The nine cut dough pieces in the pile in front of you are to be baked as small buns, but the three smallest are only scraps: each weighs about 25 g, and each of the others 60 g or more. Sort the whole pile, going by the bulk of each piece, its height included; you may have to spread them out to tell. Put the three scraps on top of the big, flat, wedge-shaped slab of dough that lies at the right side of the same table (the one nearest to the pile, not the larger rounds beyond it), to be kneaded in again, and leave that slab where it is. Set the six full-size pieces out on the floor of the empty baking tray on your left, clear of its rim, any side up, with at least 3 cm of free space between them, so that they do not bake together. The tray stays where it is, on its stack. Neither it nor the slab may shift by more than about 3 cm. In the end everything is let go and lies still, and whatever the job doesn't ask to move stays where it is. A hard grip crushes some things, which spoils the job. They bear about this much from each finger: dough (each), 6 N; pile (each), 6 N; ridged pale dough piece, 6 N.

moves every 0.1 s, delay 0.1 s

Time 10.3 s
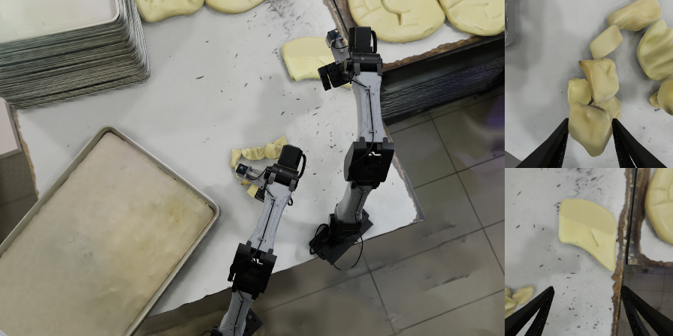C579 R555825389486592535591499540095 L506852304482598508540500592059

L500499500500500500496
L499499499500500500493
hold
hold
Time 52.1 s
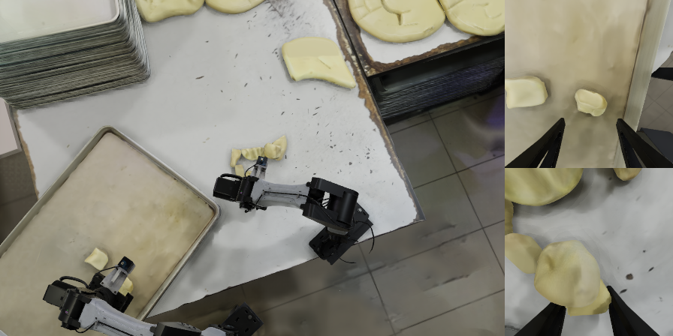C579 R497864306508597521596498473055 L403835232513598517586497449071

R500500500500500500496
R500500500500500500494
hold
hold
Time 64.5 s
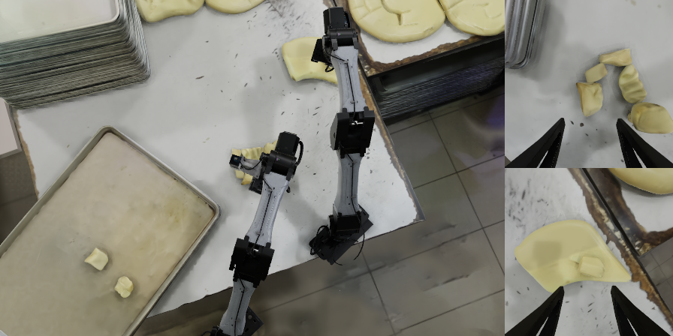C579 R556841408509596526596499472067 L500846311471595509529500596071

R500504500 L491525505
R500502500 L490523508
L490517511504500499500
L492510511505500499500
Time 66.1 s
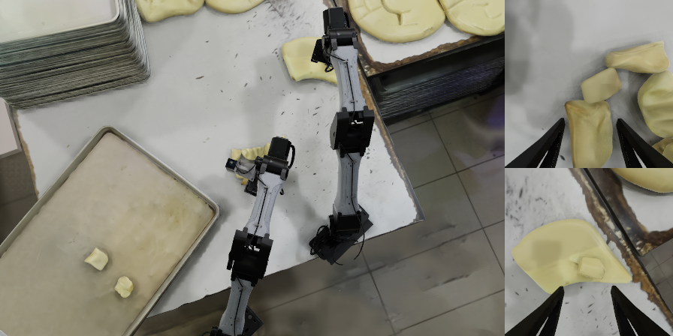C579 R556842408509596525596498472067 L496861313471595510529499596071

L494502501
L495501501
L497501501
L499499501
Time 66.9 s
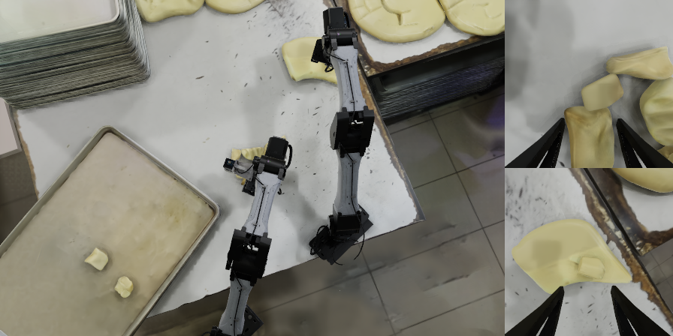C579 R556842408509596525596498472067 L495862313471595510529499596071

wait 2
L501498500
L501498501
L501498501
L501498501500500500495
L501498501500500500495
L501498501500500500495
L501498501500500500495
L501499501500500500495
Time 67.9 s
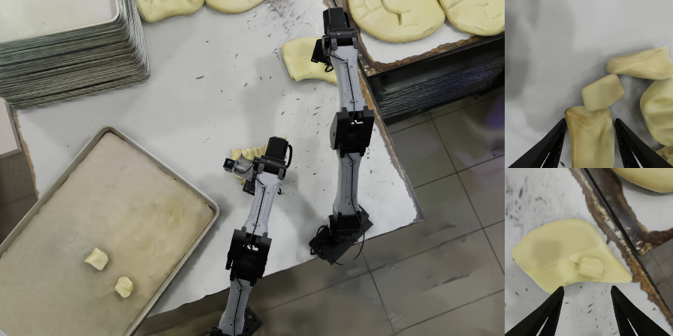C579 R556842408509596525596498472067 L495862313471595510529499596065

L500500500500500500495
L500501499500500501495
L500501499500500501495
L500501499500500501495
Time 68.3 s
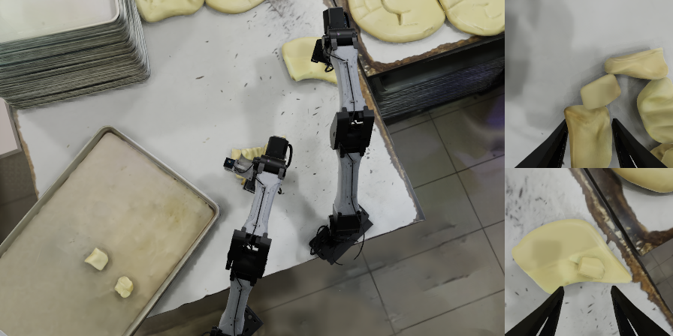C579 R556842408509596525596498472067 L495861313471595510529499596058

hold
hold
hold
hold
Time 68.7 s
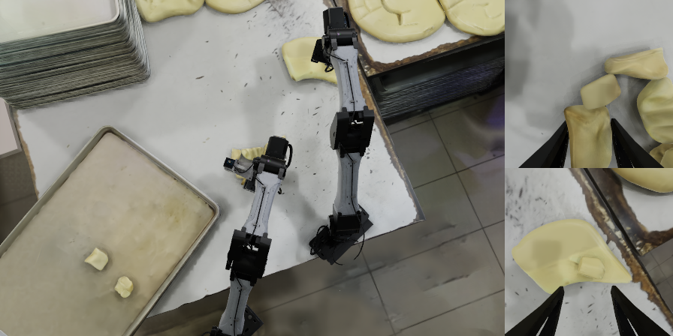C579 R556842408509596525596498472067 L495861313471595510529499596055

hold
hold
L498501499
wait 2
L500500500500500500505
L500500500500500500505
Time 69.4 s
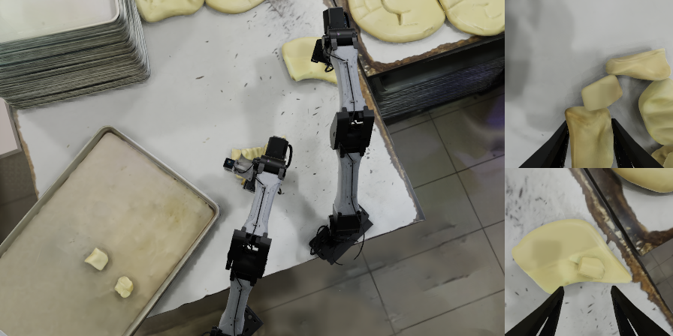C579 R556842408509596525596498472067 L494862313471595510529499596055

L500500500500500500496
L500500500500500500494
hold
hold
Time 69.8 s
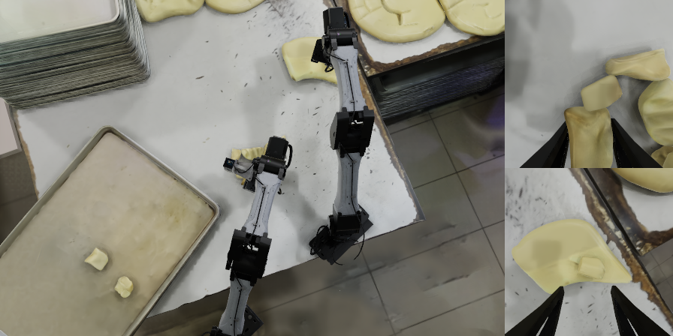C579 R556842408509596525596498472067 L494862313471595510529499596053

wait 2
L500500500500500500505
L500500500500500500505
L500500500500500500496
L500500500500500500494
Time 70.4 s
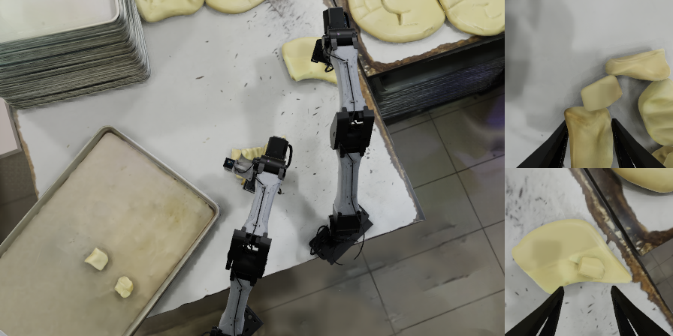C579 R556842408509596525596498472067 L494862313471595510529499596056

hold
hold
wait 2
L500500499500500500505
L500500499500500500505
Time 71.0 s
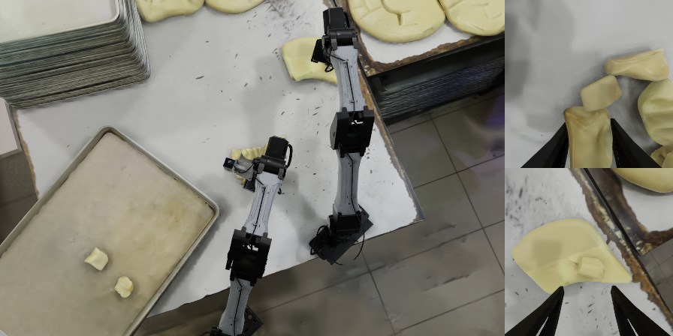C579 R556842408509596525596498472067 L494862313471595510529499596053

L500500500500500500496
L500498501500500499493
hold
hold
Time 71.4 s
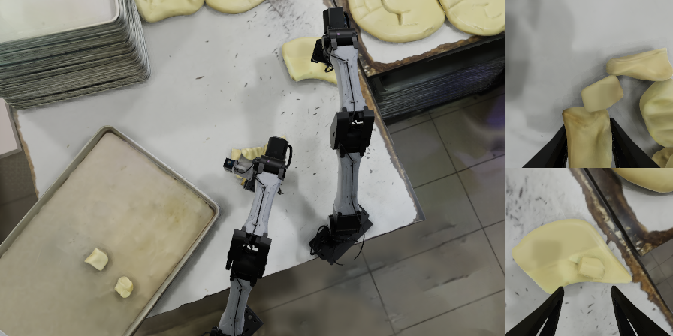C579 R556842408509596525596498472067 L494862313471595510529499596050

L502498500
L501498500
L501498500
L501498500
L502498500
L502499501
L502499502
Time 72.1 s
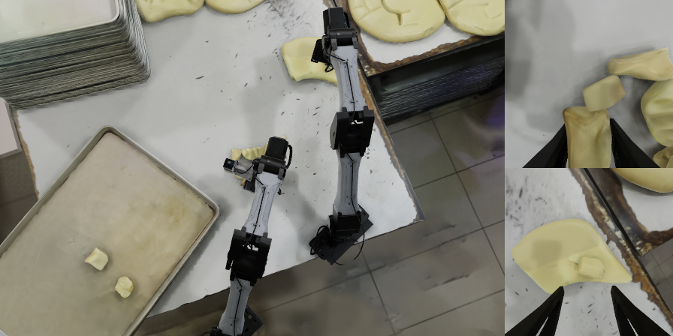C579 R556842408509596525596498472067 L494862312471595509529500596050

L501499502
L501500502
L501501502
L501501502
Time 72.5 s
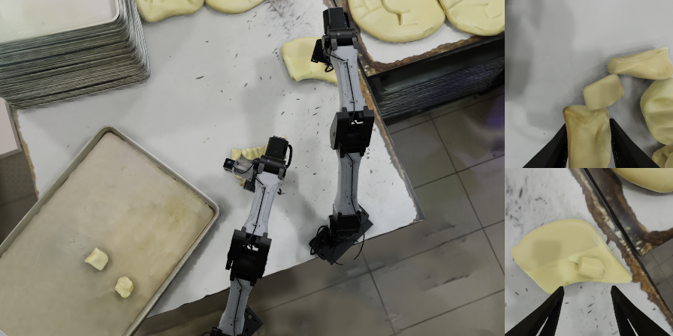C579 R556842408509596525596498472067 L495861312471595509529500596050

L501500502501500500505
L500500502501500500505
L500500502501500500496
L500500502501500500493
hold
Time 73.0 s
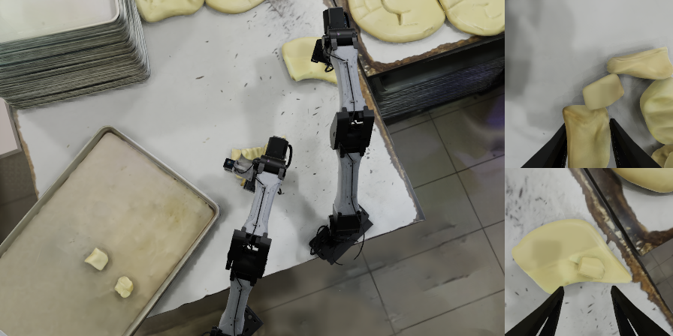C579 R556842408509596525596498472067 L495861312471595509529500596051

hold
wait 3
L500500502501500500505
L500500501501500500505
L500500501500500500496
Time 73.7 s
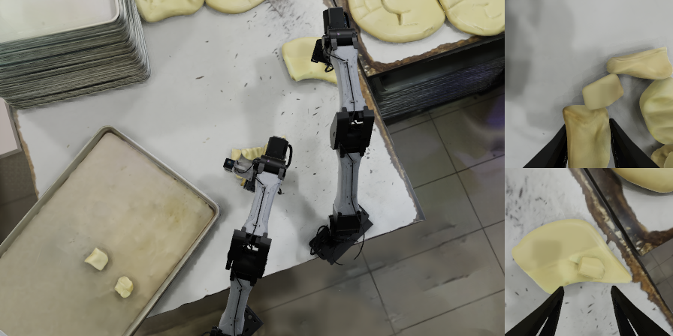C579 R556842408509596525596498472067 L495861313471595509529499596051

L500500500500500501494
L500500499
L499500499
L498500498
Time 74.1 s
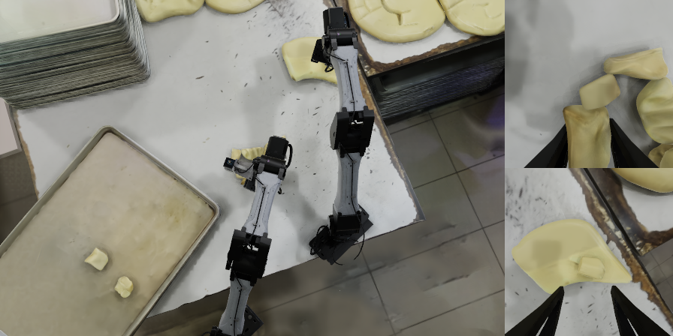C579 R556842408509596525596498472067 L495861313471595510529498596048

L498501498
L498500498
L498500498
L498500498
L498500498
L498501498
L498501498
L499500498
L499501498
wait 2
L500493499
L500486499
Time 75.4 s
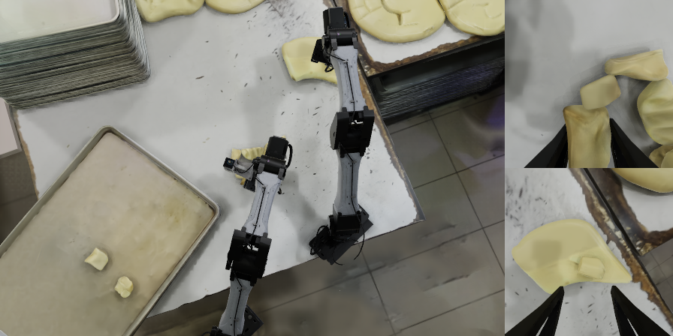C579 R556842408509596525596498472067 L494861313470595510529499596048

L500468500
L501450503
L502445504
L501450500
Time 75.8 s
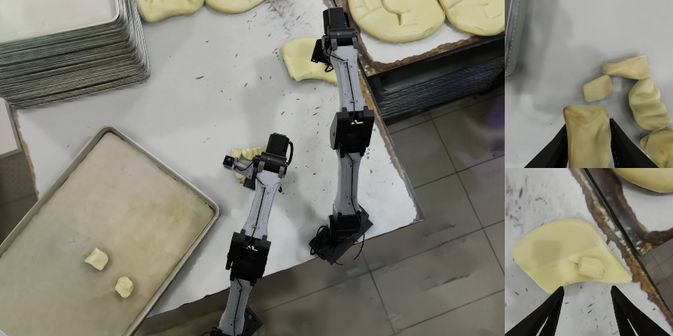C579 R556842408509596525596498472067 L495853314470595510529499596048

L499467494
L498481492497500500500
L499494493496500500500
L501497496
